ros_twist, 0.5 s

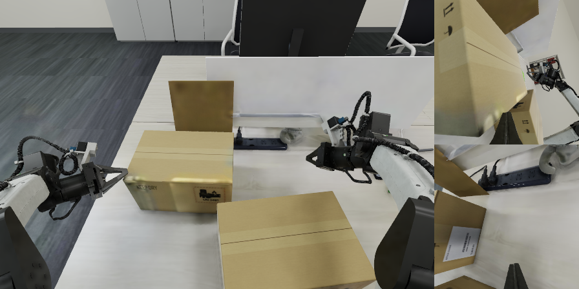R 474 -260 169, 56 49 -67, 18 -86 -47, 0. L 384 271 200, 56 -80 -19, -22 -37 90, 0. Camera 4 -4 693, 71 3 -71, 3 -100 -1

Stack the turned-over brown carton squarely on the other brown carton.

right_twist: {linear: {x: -0.128, y: -0.163, z: -0.004}, angular: {x: 0.60, y: 0.21, z: -0.49}}
right_gripper: {position: 0.000}
left_twist: {linear: {x: -0.143, y: -0.211, z: -0.055}, angular: {x: 0.16, y: -0.37, z: -0.45}}
left_gripper: {position: 0.000}
